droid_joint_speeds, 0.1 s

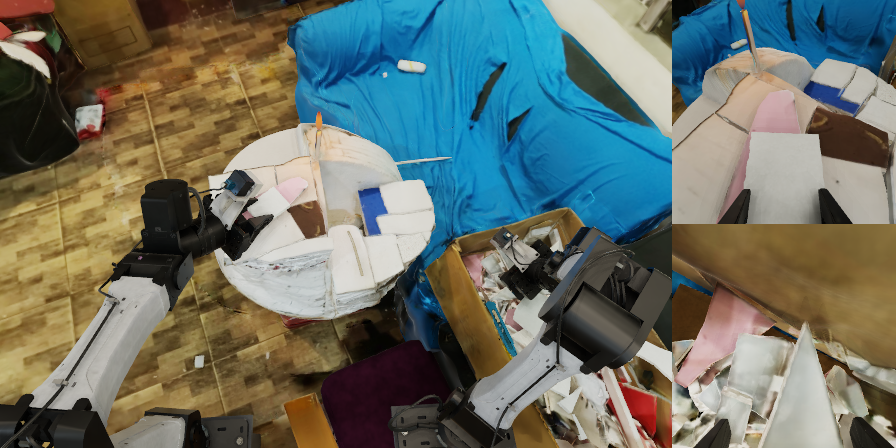R joints -44 116 53 -10 -24 -83, 316 -437 142, 48 10 -87, 61 -75 25, 73. L joints -7 77 48 -7 34 28, 361 91 373, 59 -63 -50, -76 -65 -8, 41. Camera -10 -32 1044, 45 -1 -89, -5 -100 -1

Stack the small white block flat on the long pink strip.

[0.01, -0.01, 0.00, 0.00, 0.00, 0.01, 0.23, -0.01, 0.00, 0.00, 0.00, -0.01, -0.01, 1.00]
